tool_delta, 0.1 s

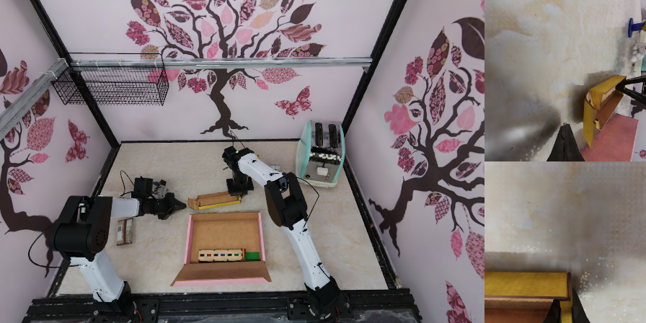R -12 865 553, -6 100 -2, 98 6 20, 8. L -241 861 504, 67 64 38, 65 -75 14, 0. Camera 879, 0 76 65, 100 0 0

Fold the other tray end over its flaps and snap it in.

R500500500500500500492 L503505498497502501500
